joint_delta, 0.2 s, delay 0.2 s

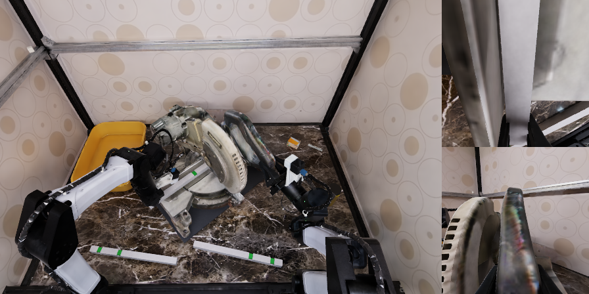R joints -2 74 16 76 -39 11, 328 -210 262, 76 60 24, 62 -79 -1, 37. L joints -26 97 75 -66 0 24, 280 169 110, 2 -2 -100, -76 -65 0, 20. Camera -129 -65 882, 64 0 -77, -1 -100 -1

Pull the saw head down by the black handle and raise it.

R479467516423471509494 L500505506487494494480
